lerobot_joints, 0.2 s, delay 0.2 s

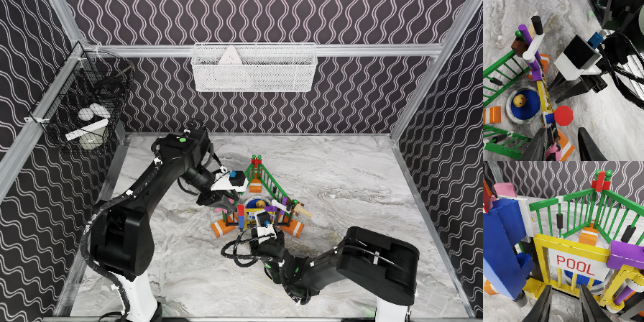R joints 64 109 35 50 42 16, 284 16 82, 91 32 -27, 33 -94 0, 28. L joints -17 104 93 -77 46 87, 289 87 199, -19 -68 -70, -96 27 1, 33. Camera -125 56 891, 63 1 -78, 0 -100 -1
{"right_j1.pos": 64.0, "right_j2.pos": 108.5, "right_j3.pos": 35.1, "right_j4.pos": 50.4, "right_j5.pos": 42.2, "right_j6.pos": 16.1, "right_grip.pos": 30, "left_j1.pos": -17.1, "left_j2.pos": 104.0, "left_j3.pos": 93.1, "left_j4.pos": -77.4, "left_j5.pos": 45.8, "left_j6.pos": 87.0, "left_grip.pos": 36}

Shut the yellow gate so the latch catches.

{"right_j1.pos": 63.7, "right_j2.pos": 110.3, "right_j3.pos": 35.7, "right_j4.pos": 51.7, "right_j5.pos": 41.2, "right_j6.pos": 15.8, "right_grip.pos": 32, "left_j1.pos": -17.1, "left_j2.pos": 104.0, "left_j3.pos": 93.1, "left_j4.pos": -77.6, "left_j5.pos": 46.3, "left_j6.pos": 87.0, "left_grip.pos": 36}
